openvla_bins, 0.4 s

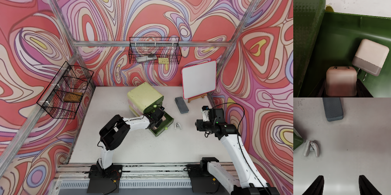R 353 173 789, -1 11 99, 100 0 1, 51. L 69 169 950, 18 6 98, 81 56 -18, 43. Camera 883, 0 -64 -77

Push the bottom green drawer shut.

99 142 149 155 116 114 133 128 128 126 126 127 129 150
